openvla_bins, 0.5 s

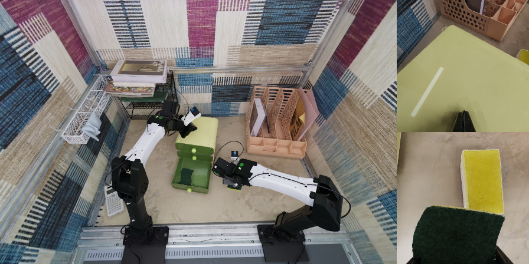R 175 216 817, 16 21 96, 99 -1 -16, 62. L -19 -19 869, 70 11 70, 44 71 -55, 0. Camera 906, -2 -63 -78

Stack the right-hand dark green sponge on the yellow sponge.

173 105 170 127 122 123 154 128 128 128 128 128 128 0
